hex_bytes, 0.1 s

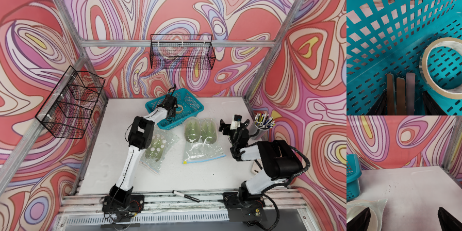R 354 735 556, 3 16 99, 100 4 -3, 90. L -25 841 714, 2 79 61, 100 1 -5, 48. Camera 862, 1 77 63, 100 -1 0

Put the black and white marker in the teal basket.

8008008008008008000128617D76C07F18257F478A
